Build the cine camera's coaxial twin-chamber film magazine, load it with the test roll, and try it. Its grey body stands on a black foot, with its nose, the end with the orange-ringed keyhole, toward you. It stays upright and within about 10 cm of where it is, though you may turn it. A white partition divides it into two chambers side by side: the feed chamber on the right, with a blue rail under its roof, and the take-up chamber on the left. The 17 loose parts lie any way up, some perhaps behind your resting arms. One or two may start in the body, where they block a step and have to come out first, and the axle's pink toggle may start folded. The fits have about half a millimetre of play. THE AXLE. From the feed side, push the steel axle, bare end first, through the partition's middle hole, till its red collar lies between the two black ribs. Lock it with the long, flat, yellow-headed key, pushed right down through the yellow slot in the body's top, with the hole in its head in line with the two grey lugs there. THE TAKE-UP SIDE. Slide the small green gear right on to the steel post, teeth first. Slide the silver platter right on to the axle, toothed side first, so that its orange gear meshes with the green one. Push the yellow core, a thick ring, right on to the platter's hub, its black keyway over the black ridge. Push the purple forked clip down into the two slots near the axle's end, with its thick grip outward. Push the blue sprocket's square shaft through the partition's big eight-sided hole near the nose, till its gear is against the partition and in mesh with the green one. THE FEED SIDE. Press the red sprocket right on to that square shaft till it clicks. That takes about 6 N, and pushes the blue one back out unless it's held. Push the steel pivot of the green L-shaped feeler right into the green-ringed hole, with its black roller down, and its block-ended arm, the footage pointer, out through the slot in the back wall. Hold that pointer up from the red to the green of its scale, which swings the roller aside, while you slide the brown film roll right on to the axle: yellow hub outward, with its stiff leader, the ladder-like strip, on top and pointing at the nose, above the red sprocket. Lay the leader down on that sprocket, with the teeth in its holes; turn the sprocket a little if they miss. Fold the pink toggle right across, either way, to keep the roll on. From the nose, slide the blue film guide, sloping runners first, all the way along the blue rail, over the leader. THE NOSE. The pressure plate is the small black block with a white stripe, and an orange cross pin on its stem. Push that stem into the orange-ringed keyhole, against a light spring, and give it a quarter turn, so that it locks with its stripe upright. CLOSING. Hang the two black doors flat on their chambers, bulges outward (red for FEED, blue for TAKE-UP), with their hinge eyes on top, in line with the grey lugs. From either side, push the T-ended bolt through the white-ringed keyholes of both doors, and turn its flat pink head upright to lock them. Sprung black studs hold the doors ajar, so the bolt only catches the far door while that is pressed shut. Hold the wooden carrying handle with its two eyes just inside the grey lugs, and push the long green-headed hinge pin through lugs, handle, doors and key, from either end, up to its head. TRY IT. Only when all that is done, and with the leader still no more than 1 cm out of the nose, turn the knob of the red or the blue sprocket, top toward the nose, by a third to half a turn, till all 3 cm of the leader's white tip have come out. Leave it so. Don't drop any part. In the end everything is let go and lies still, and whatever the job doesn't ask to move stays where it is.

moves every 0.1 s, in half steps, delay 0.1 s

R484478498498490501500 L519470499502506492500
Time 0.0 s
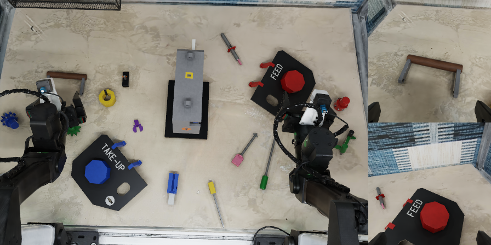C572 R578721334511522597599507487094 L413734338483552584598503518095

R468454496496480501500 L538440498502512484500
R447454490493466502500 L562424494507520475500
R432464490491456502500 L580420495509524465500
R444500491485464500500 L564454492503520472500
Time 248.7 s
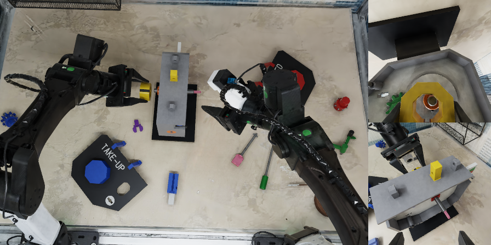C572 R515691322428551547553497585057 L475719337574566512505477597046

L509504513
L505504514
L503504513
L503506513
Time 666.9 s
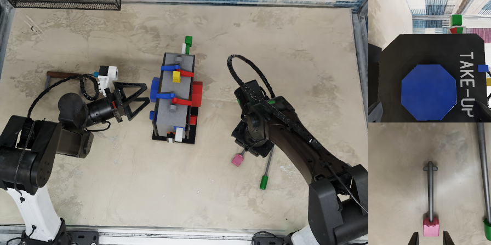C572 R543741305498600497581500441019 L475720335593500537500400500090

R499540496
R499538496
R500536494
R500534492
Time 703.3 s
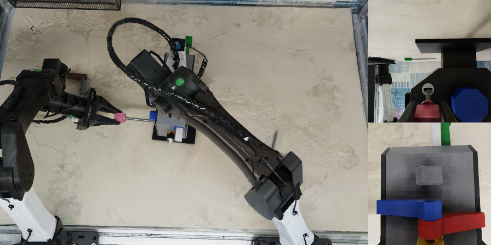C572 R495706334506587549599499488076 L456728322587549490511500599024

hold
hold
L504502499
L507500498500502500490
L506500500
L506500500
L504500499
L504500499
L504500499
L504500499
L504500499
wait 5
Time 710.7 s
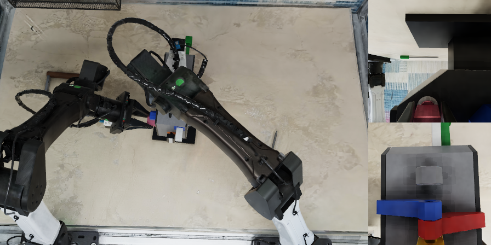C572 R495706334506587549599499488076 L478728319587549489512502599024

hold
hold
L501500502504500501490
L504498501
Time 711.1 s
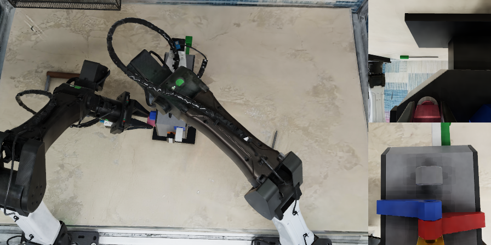C572 R495706334506587549599499488076 L478728319587549489512502599024

L504498501
L506498502
hold
hold
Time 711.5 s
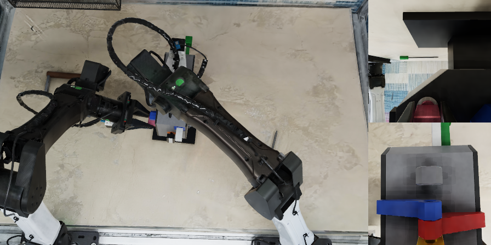C572 R495706334506587549599499488076 L479728319586549489512501599024

hold
hold
L501498502519500497490
L499498504535500495490
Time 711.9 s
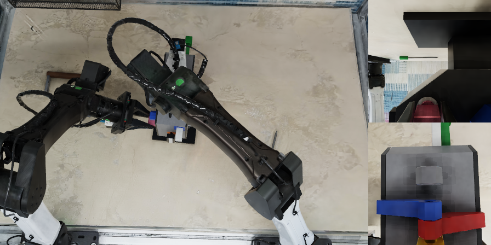C572 R495706334506587549599499488076 L479728319586549490511500599024

L500498506547500494490
L500498506549500495490
L500498508552502493490
L500498508553502494490
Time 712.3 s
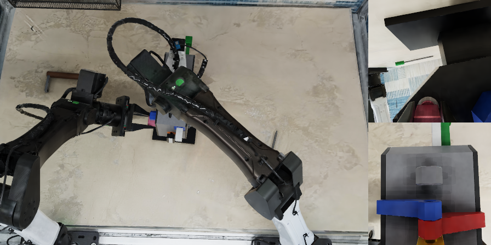C572 R495706334506587549599499488076 L479728319588548503510475596024

L500498508553502494490
L502496509555502494490
L502496509558502493490
L502496509558502493490
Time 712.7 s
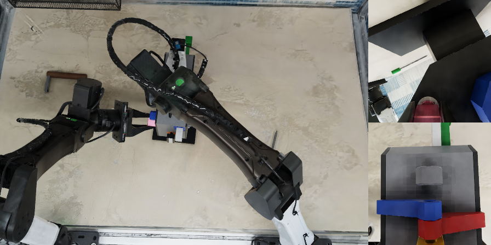C572 R495706334506587549599499488076 L479728319589543515509451587024

L502496509560502493490
L500494508559502495490
L500494506559502495490
L500494506559502495490
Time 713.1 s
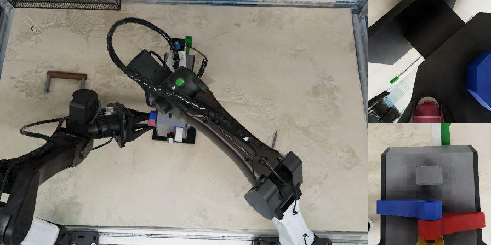C572 R495706334506587549599499488076 L479727320590534526507429570024

L500494506560502493490
L502494507562504492490
L502494507562504492490
L500492506562502494490
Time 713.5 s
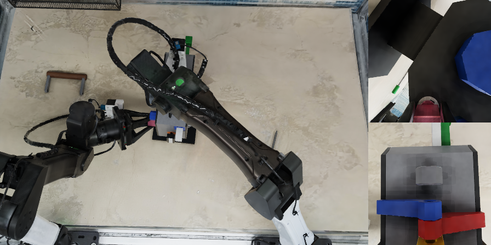C572 R495706334506587549599499488076 L479727320591523534504413549024

L500492506562502494490
L501490504562500494490
L501492504547500496490
L501492504532500498490
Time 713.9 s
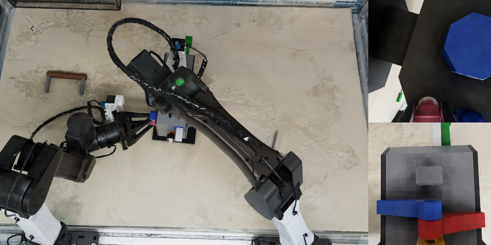C572 R495706334506587549599499488076 L479727320592511538501403525024

L501494504519500499490
L501494504515500500490
L499494504515500500490
L499494504513500499490
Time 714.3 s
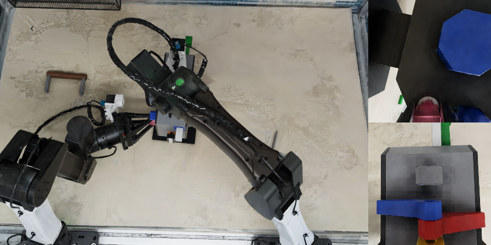C572 R495706334506587549599499488076 L479727320592510538501402522024

L499494504510500501490
L499496504508500500490
L499496504
L499496504
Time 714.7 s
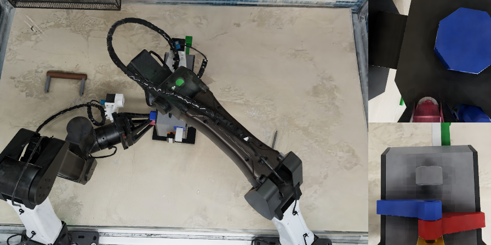C572 R495706334506587549599499488076 L479726320592508538501402518024

L499496502
L499496502
L499496502
L499496502
L499496504500500500514
L499496502500500500514
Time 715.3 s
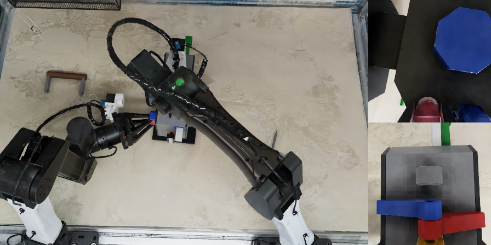C572 R495706334506587549599499488076 L479726320592508538501402517026

L499498502500500500511
L500504500
L498508499
L501508498
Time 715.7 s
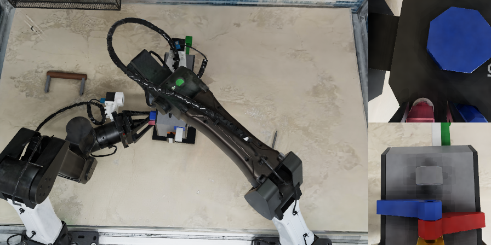C572 R495706334506587549599499488076 L479725320592507538501401515036

L501508498
L501506498
L498506499
hold
L488500497
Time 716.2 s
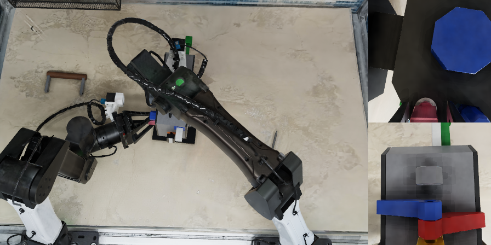C572 R495706334506587549599499488076 L479726320592508538501402517036

L481498495
L479498494
L478502490
L481506487
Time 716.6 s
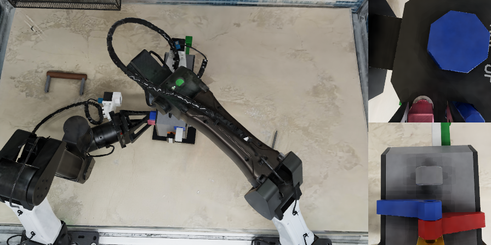C572 R495706334506587549599499488076 L477725320592507538501401517036

L479504486
L479504486
L479502486
L485504488
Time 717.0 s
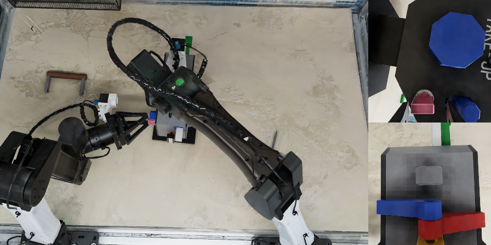C572 R495706334506587549599499488076 L474725319592508538501402517036

L490502491
L494504492
L496504493
L493504494
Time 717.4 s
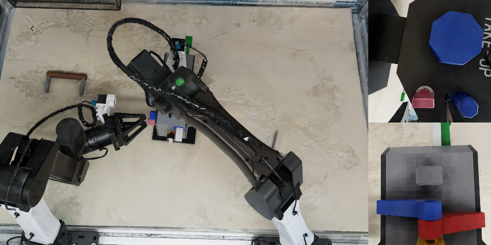C572 R495706334506587549599499488076 L474725318592508537501401517036

L495504495
L495502497
hold
hold
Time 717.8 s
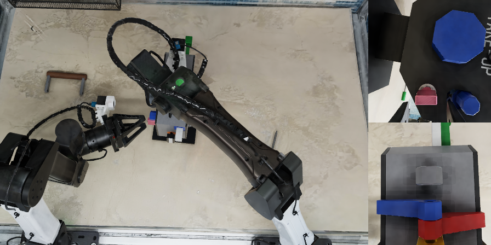C572 R495706334506587549599499488076 L473726318592508537501402518036

hold
hold
hold
hold
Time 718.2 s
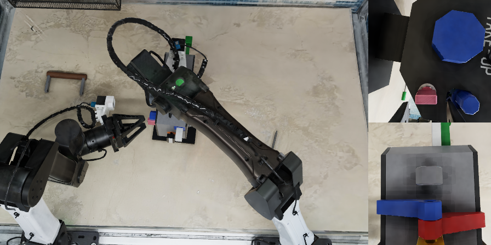C572 R495706334506587549599499488076 L473726318592508538501402518036

hold
L474498512486500507500
L446498523472502513500
L435498526457504513500
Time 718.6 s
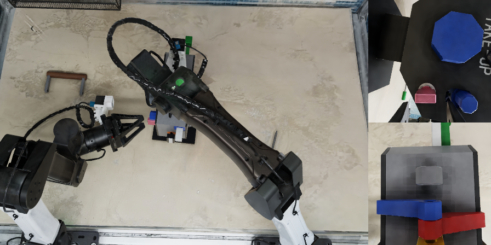C572 R495706334506587549599499488076 L469724319592510539503402519036

L444512516445508510500
L466544495430512508500
L480560482420514504500
L487554480423512502500
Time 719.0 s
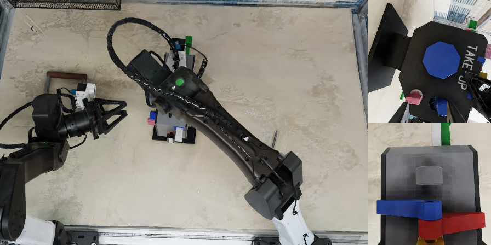C572 R495706334506587549599499488076 L460722325591522535508408537036

L489544480426510499500
L490540477426508499500
L491536473424508496500
L492530467424508496500
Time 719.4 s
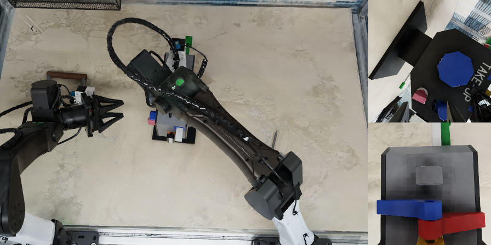C572 R495706334506587549599499488076 L458725326591532525510421561036

L495524465425508494500
L498518462425508494487
L498510460423508492487
L501500459423506492493
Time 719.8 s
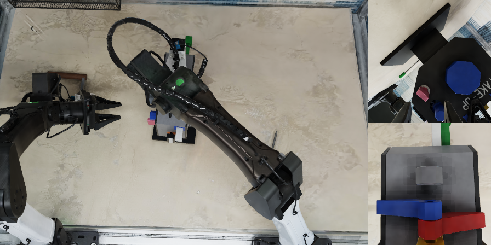C572 R495706334506587549599499488076 L456727326592537513513440579024

L501490457424506490500
L508482455425506488500
L512476456423506488500
L515472459421504487500
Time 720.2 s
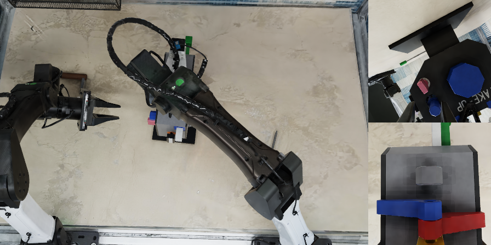C572 R495706334506587549599499488076 L456725324593537502514461591024

L519468461421502487500
L534474468419500487500
L547482473419498487500
L556494476427498487500
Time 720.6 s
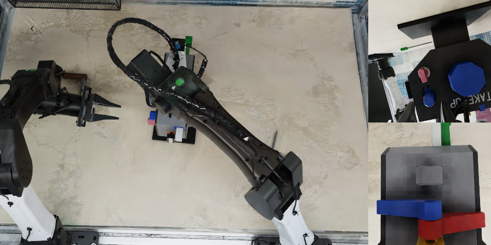C572 R495706334506587549599499488076 L458722323594533492514484598024

L553500479439496490500
L545500485448496492500
L536504489456496494500
L532506488460496495500
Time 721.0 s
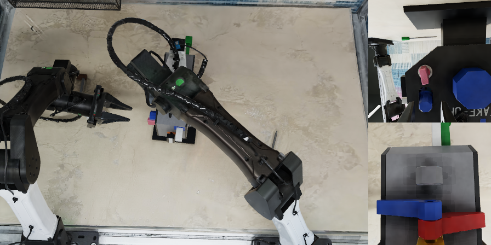C572 R495706334506587549599499488076 L465722322595529487514498599024

L528510487462496496500
L527510484464496495500
L527510484466498495500
L526508486466498495500
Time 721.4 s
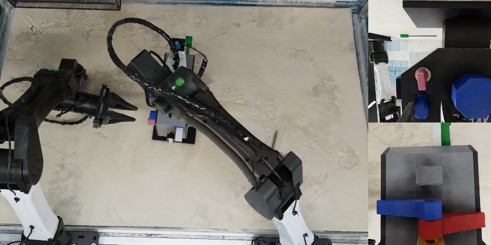C572 R495706334506587549599499488076 L468724322595527487512504599024

L522504487470498496500
L515504483470498496500
L511504482472500497500
L509502482474500497500
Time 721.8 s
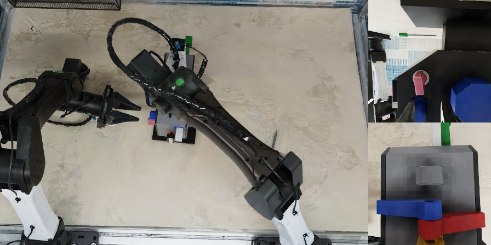C572 R495706334506587549599499488076 L470724323596527487512506599024

L509502482474500497500
L509502482474500497500
L507502483476500498500
L504504486480500499500
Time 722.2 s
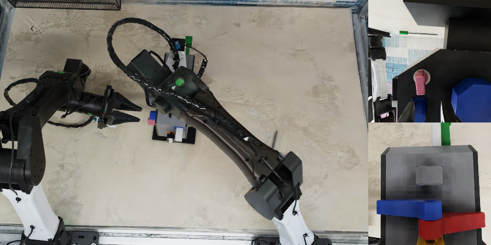C572 R495706334506587549599499488076 L470724322596525486512511599024

L501502490485500500500
L501500496492500500500
hold
hold
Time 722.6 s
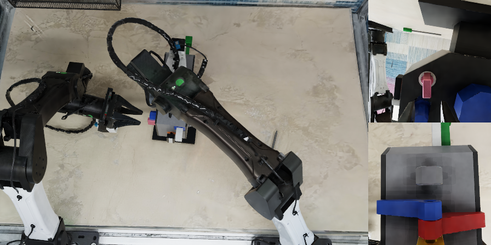C572 R495706334506587549599499488076 L471724320596523484512518598024

hold
hold
L499498504
hold
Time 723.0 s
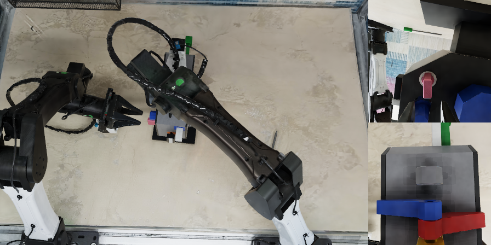C572 R495706334506587549599499488076 L471724321596523484512518598024

hold
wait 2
L513506497504500501506
L526510495504500499506
L527510493
